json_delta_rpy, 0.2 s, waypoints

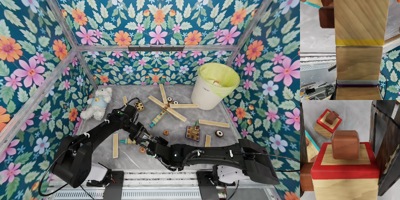R 180 40 114, 64 34 -69, 72 -58 38, 31. L 194 81 134, -22 -72 -66, 73 -57 38, 42. Camera -46 62 799, 62 0 -78, 0 -100 0

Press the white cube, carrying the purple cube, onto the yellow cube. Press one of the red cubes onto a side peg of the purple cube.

{"right": {"position": {"x": 5.5, "y": 18.4, "z": 27.9}, "rotation": {"roll": 8.3, "pitch": -1.7, "yaw": -1.3}, "grip": 0.00}, "left": {"position": {"x": -14.6, "y": 5.1, "z": -16.1}, "rotation": {"roll": 5.2, "pitch": 4.0, "yaw": -1.9}, "grip": 0.00}}
